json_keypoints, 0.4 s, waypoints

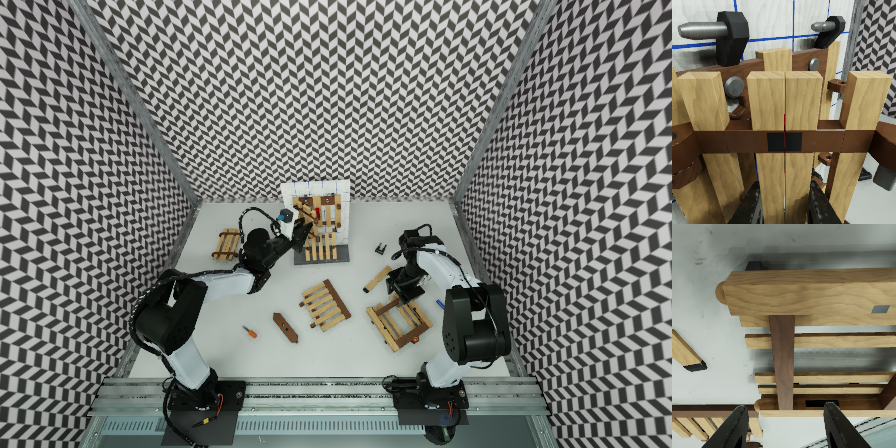R 249 -238 77, -12 22 -97, -86 -50 -1, 45. L 441 39 221, 76 -65 -2, -65 -76 -1, 25. Camera -113 -59 887, 63 1 -77, 0 -100 -1
{"right": {"points": [263.9, -264.6, 192.8, 277.1, -221.7, 76.9, 221.2, -254.3, 76.5]}, "left": {"points": [349.0, 116.1, 223.0, 426.1, 21.5, 220.6, 455.1, 55.7, 220.8]}}

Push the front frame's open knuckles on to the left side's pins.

{"right": {"points": [261.4, -255.2, 166.9, 274.6, -213.6, 50.7, 219.7, -245.6, 50.4]}, "left": {"points": [349.1, 116.4, 224.3, 433.2, 30.2, 222.6, 446.3, 45.3, 222.7]}}
